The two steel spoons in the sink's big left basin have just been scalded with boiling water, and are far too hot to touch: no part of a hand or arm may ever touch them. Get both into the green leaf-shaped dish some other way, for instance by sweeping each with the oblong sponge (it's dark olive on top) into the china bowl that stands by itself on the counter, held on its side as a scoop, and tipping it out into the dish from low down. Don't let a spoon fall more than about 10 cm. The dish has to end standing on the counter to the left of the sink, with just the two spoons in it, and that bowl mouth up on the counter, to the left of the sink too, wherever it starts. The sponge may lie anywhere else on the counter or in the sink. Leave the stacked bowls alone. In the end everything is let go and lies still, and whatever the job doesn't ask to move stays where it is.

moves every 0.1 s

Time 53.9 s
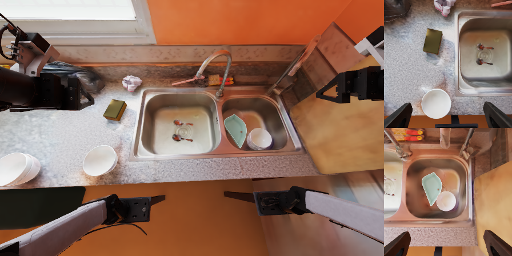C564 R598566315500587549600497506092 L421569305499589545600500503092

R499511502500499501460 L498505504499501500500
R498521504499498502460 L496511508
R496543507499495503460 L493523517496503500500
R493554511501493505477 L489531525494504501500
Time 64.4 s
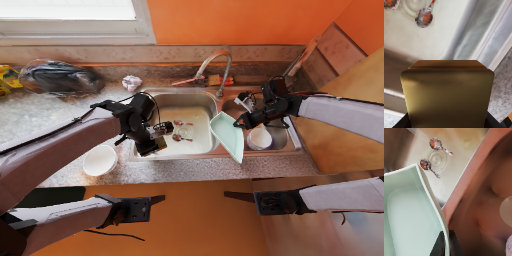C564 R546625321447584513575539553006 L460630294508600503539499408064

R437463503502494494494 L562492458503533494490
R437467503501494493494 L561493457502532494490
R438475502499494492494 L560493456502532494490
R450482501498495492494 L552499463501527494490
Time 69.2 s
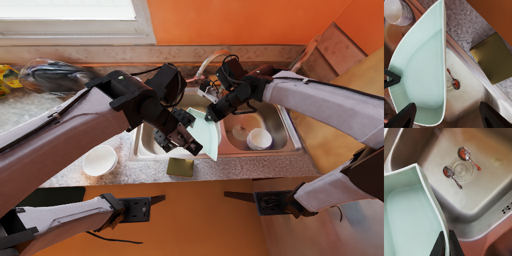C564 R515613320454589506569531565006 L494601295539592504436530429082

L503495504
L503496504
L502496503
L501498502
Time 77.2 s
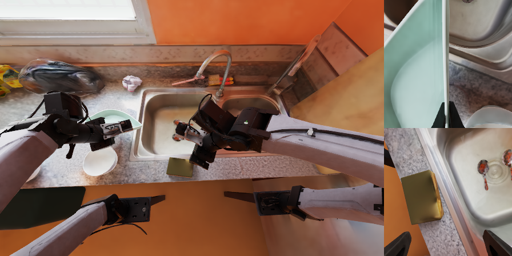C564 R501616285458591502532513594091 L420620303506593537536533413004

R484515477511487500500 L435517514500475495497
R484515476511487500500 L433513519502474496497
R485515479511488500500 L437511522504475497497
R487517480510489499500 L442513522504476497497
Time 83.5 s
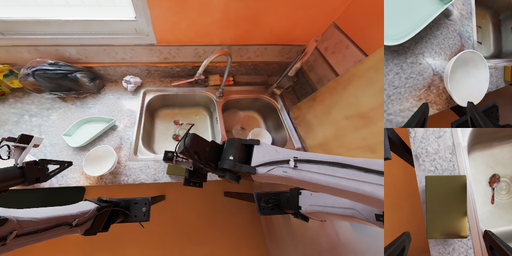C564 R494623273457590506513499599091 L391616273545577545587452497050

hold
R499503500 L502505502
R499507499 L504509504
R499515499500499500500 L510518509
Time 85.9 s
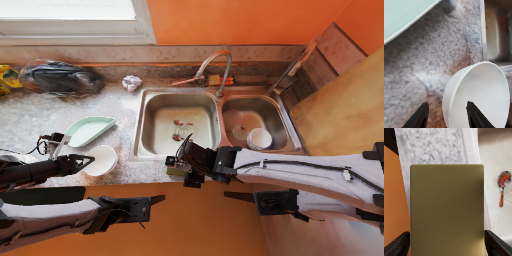C564 R494637272458590506512499599091 L399629280544578545588453497050

R501500500500500500460 L501500500500500499460
R500500500500500500460 L501500500500500500460
R500500500500500500460 L501500500500500500470
R501500501500500500460 L500500499499500500490
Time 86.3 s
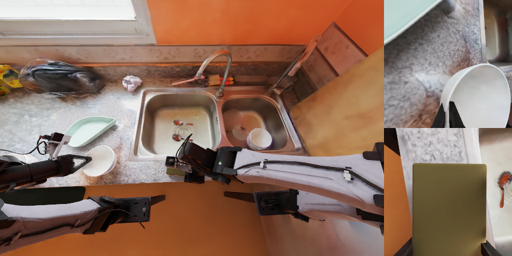C564 R494637272457590506511499599061 L399629280544578546588452497005

R501500501500500500460
R501500501500500500460
hold
hold
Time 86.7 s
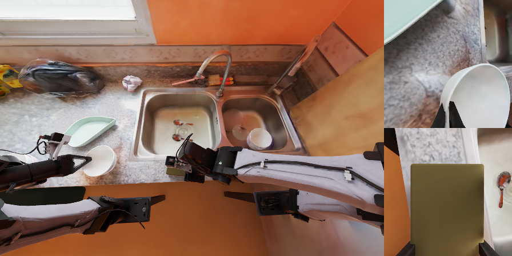C564 R494636273457590506512498599057 L399629280544578546588452497005

R500501499499500500460
R500501499499500500460
R500501499499500500460
R500495499 L500495500
R501489499 L500489500
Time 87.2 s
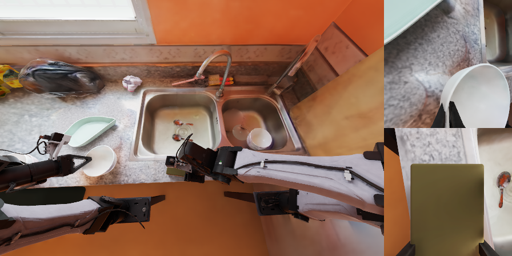C564 R494636273457590506512498599057 L399629280544578545588452497005

R504483507500500499490 L508482508501499503496
R507476515 L516475515502497505496
R511475530500500497490 L531475527504493508496
R515476542500501497490 L541482535505489508496
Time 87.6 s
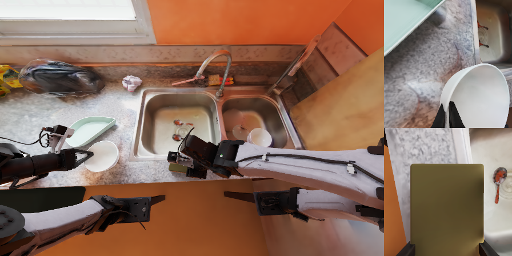C564 R497635278460592506513499599057 L406623285536581545592462495005

R515479547501500497490 L544489540506487508496
R516486545500498496490 L537490545507484509496
R516496541499497494490 L529491548509482511496
R516503540498497493490 L525491551511480511496
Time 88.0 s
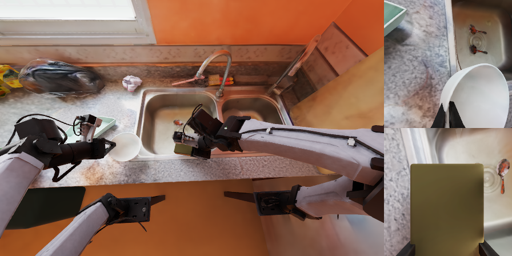C564 R502632295464593509515496599057 L425622294526584547596472496005

R515508537498497492490 L521492553514479512496
R513510536499497492490 L518491556516478512496
R512513534499497493490 L516492558518477513496
R512517534499498492490 L515491561521477514496
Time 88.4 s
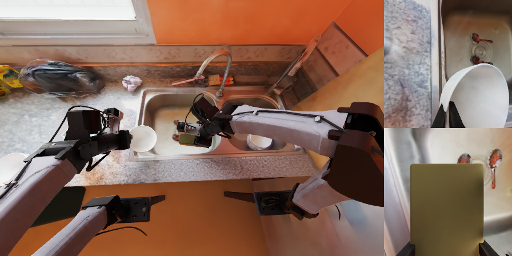C564 R505638307470595508514496599057 L437625303511585552599486502005

R513521534500498492490 L514497561521478515496
R512523534500498492490 L512500560522478515496
R514525534501499491490 L510502561524478516496
R514526535501499491490 L509503562526479517496
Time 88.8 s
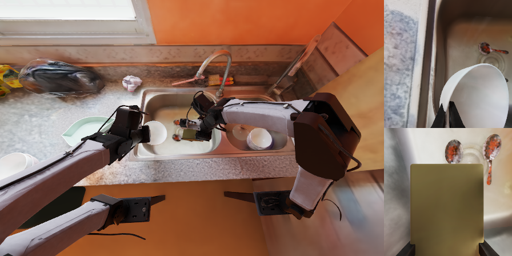C564 R509648317477597507513496599057 L446635313491583556599504511005

R515528537501499490490 L508505565527480518496
R517529539500499490490 L508504569529481518496
R518528542499500489490 L507502575531482518496
R520525544498500488490 L505503576532483517496
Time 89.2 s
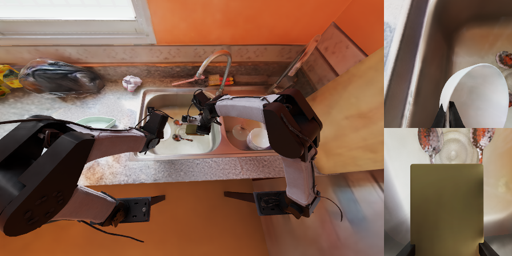C564 R512660330484598507513495599057 L450648325468574560595526519005

R520519543497500487490 L502503571531484516496
R522514540495499487490 L499503564529485515496
R523507533494499487490 L498499555526486513496
R525504527492499487490 L497497549524488513496
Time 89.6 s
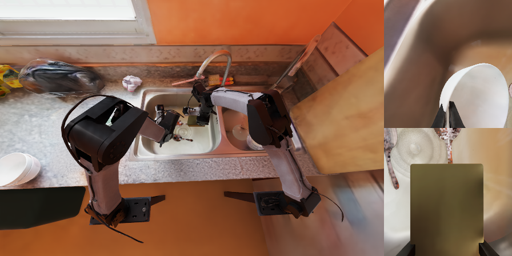C564 R514665347491599508513493599057 L451659339453559565588536531005

R525501516492500488490 L497492539521490511496
R524500507491500489490 L496490531518491510496
R522500495491500490490 L496485522515493507496
R518499490493499492490 L496483517514494505496
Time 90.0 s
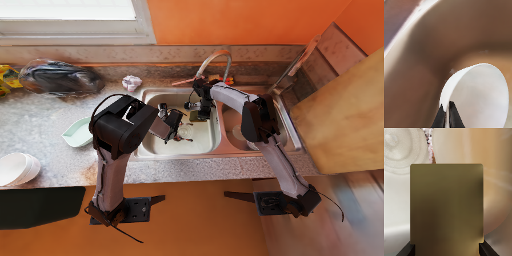C564 R517666353496600505513496599057 L451661345447552567584540536005

R515499488494499493490 L496482514513495504496
R513499490495500494490 L496484513512495503496
R512499491496500494490 L497485512511495503496
R511499492496500495490 L497485512511495503496
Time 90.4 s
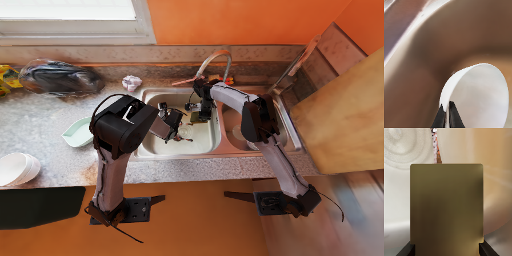C564 R518666352498600502512498599057 L451660347445550568583540538005

R509499494497500496490 L497486511510495503496
R506498496498500497490 L497488508509496502496
R504498499 L498491505506497501496
R502498501 L499495503504499500496
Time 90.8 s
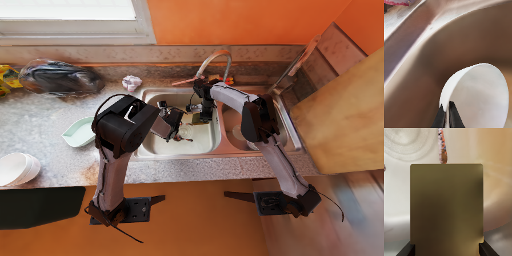C564 R520665350502600500512500599057 L450657349442543569581539544005

R500499502 L500498501
R499500502
R499500502 L500502499
L500503498
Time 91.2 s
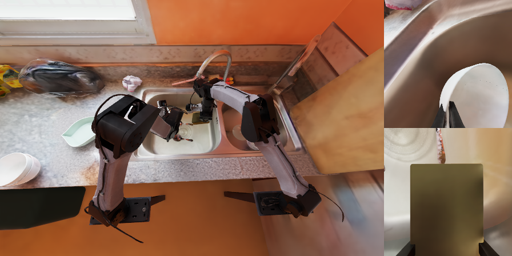C564 R520665350501600501512499599057 L450656349442542570581538545005

L500503498
R500502499 L500503498
R500502499 L500502498
L500502498
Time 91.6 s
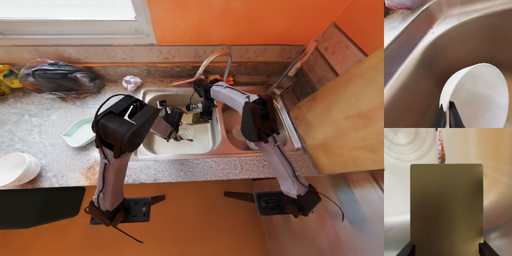C564 R520665350501600500512499599057 L450656349442542570581538545005

L500502498
L500502498
R499505500500500502490 L501503498500500503496
R497508500500499503490 L503505498501500506496
R495517501500497507490 L507507497504499513496
R491524503501496510490 L509506498507498519496
R488528503502495512490 L509504502509497519496
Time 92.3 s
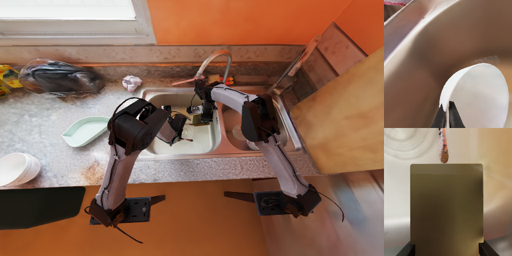C564 R521670350499600499510501599057 L453663347439535571576549542005

R485526506503496513490 L508501505510496517496
R485523506503497511490 L504499507510495511496
R486521506503498509490 L501505506507496506496
R489516504502498507490 L498506503503498504496
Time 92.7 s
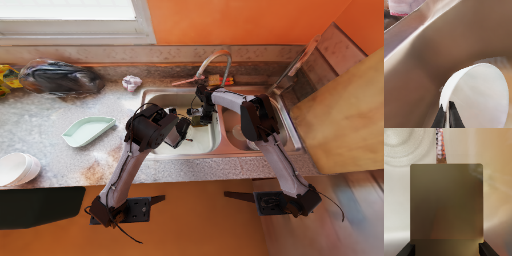C564 R520676351493600501507500600057 L455664348434521572570551549005

R491513501501499505490 L498507501501499503496
R492508500500499504490 L498507500498500503496
R493507499500500504490 L499507500497500502496
R494506499500500504490 L499507500496500502496
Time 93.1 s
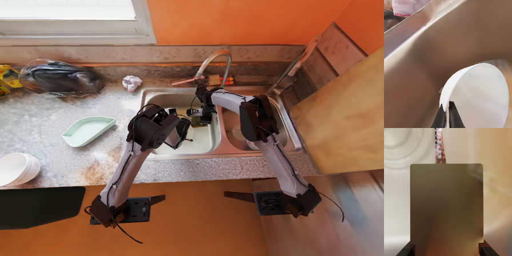C564 R519677351492600501507499600057 L454664348433519572569550551005

R494506499500500504490 L499507500496500502496
R494506499500500504490 L503507499496500502496
R494506498500500503490 L507507498496500502496
R496506498 L513507496496501502496
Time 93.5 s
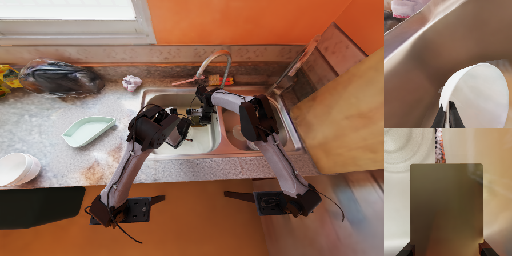C564 R518678352490599502507499600057 L456664349433519572569551551005

R498505498 L519507495497501501496
R499504498 L520508494497500498496
R500503497 L519508494496500496496
R501503497 L514509493495499492496
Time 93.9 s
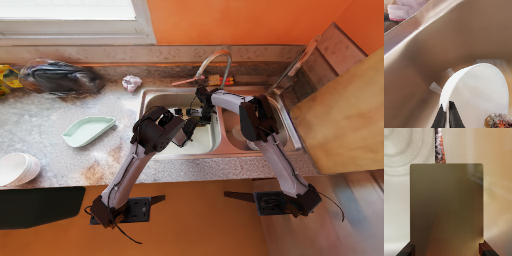C564 R517678352488599502507498600057 L463665349434520572571549551005

R501503497 L511509493494499489496
R502502498 L511508494493500485496
R502502498 L514508495491503482496
R503502498 L518508496491504479496
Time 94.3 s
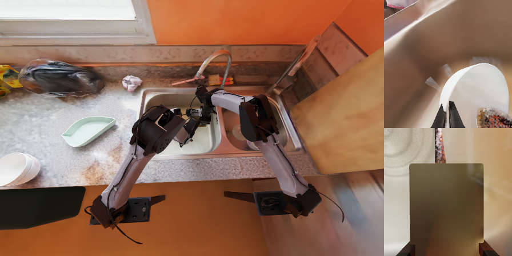C564 R517678352488599502507498600057 L464666348434527570574541554005

R503502498 L521508496491504477496
R503502498 L521507496491504478496
R502501498 L520505497492504479496
R502501499 L517503497493503484496
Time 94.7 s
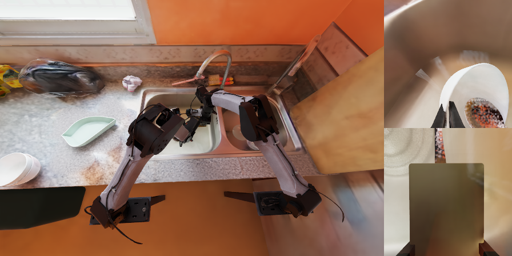C564 R517678352488599502507499600057 L467668347440538570580531552005

R502501499 L515503498493503487496
R502501499 L513503498494503489496
R502500499 L512502498494503491496
R502497499 L512502498494504491496
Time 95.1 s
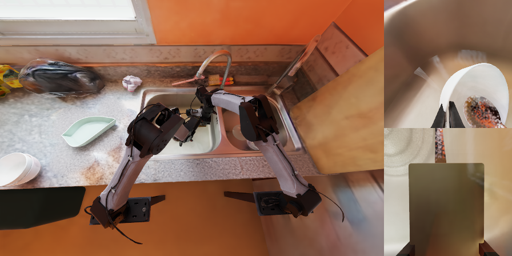C564 R517678351488599502507499600057 L467668347440540570580528553005

R502494498 L512502498493504490496
R503488498499500498490 L510501498494504490496
R504482498499500497490 L506502498495503490496
R507476498498500494490 L500500497496502489496
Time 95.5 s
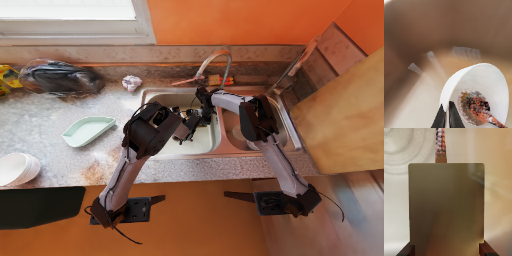C564 R518679351490600501507500600057 L470667347447548570584522549005

R509470499499500492490 L496498497496501488496
R508464503500500491490 L493496499496500485496
R506463506502500492490 L492493501497499484496
R503465507502500494490 L490492502499498487496
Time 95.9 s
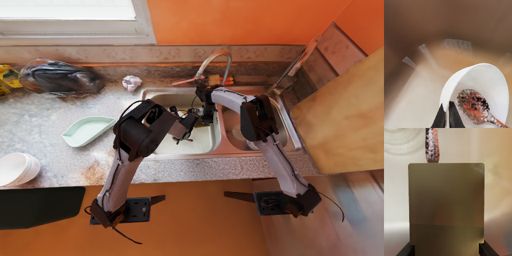C564 R523674350501600498507501600057 L471667345456560567588513546005

R502471504502500495490 L491491503501498490496
R498476504502500497490 L493490504502498494496
R496480504 L494490505503498497496
R493482506 L494490506504498498496
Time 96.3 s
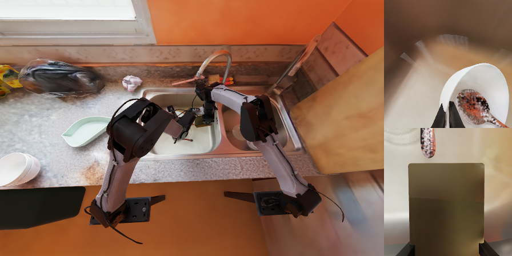C564 R525671349506600497507503600057 L470668345460564566589508546005

R492482506503500502490 L493490506504498499496
R491483507504500502490 L493490506504498499496
R491482508504500503490 L493490507505497500496
R491484508504500502490 L493490507505497500496
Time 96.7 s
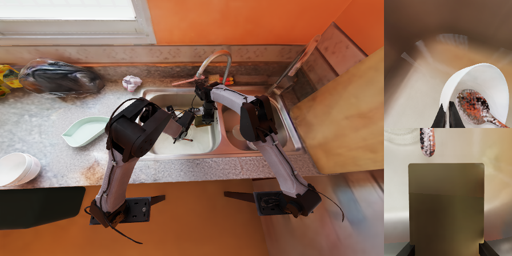C564 R524670349506600497506502600057 L470668345461565565588508546005

R493485507503500502490 L495490507505498500496
R496488505 L497490506505498500496
R499494501 L500490507505499500496
R500496500 L501491507504499500496
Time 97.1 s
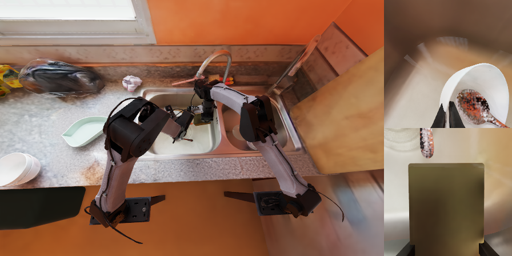C564 R523668351505600499506500600057 L469667345460564566588506547005

R500496501 L501493505503499501496
R500496501 L500496503
R500496501 L501497503
R500496501 L501498502
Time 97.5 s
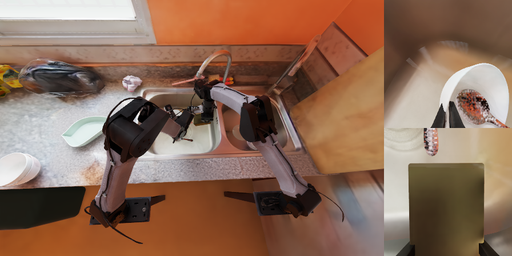C564 R523668351505600499506501600057 L468666346459563566588507548005

R500496501 L502498502
R500496501 L502499502
R500496501 L503499502
R500496501 L502499502
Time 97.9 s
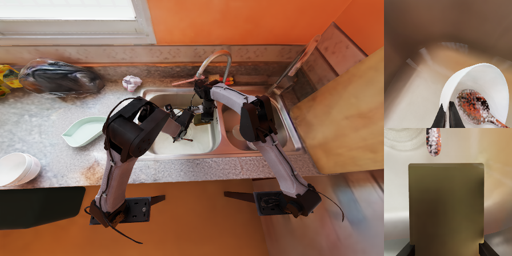C564 R523668351505600499506501600057 L468665346459562567587506548005

R500497501 L501500500
R500498501 L500502499
L500502498
L500502499
